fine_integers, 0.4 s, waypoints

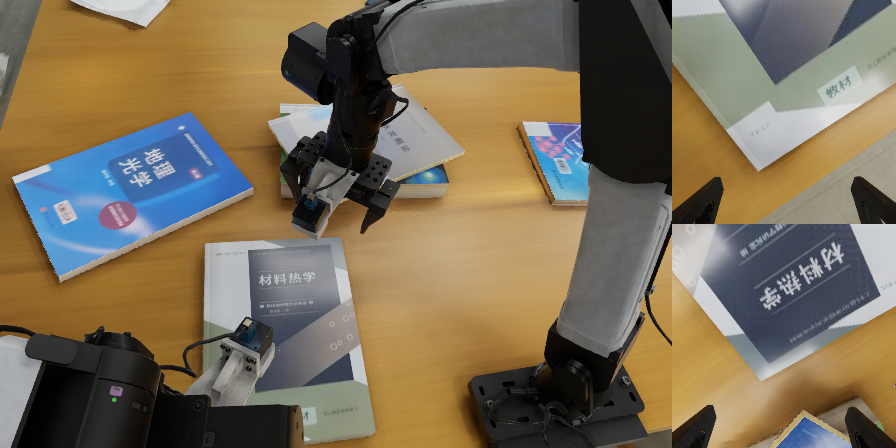R 269 -85 73, -10 12 -99, 58 81 4, 95. L -4 72 62, 19 -19 -96, -58 -81 5, 95. Camera -112 28 567, 58 -18 -80, -18 -98 9
26885,-8541,7252,-9210,-28659,-1227,9460,-355,7192,6219,28535,-9079,3589,9460

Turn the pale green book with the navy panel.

25720,-8545,6048,-8876,-28127,-893,9460,203,7978,5955,28848,-9106,3955,9460
